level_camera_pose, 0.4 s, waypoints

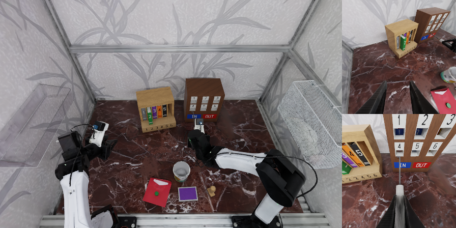R 129 763 513, -2 45 89, 100 1 2, 16. L -261 658 405, 37 50 78, 91 -1 -42, 44. Camera 889, 0 77 64, 100 0 0
R532691378498545589600501502016 L435665351537550578591499458044

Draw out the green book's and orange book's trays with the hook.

R532690380499546589600501501000 L435665351536550578591500458045
